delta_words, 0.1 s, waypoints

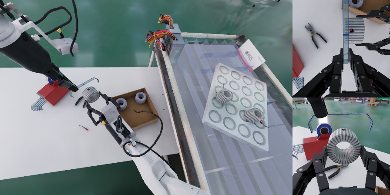R -153 523 265, -67 11 74, 74 -1 67, 62. L -213 461 268, 26 96 7, 68 -14 -72, 10. Camera 717, 14 87 47, 99 -15 0

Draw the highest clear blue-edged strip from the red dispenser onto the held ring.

R right 0 tipaway 0 close 16 L right 8 near 5 tipaway 0 close 4
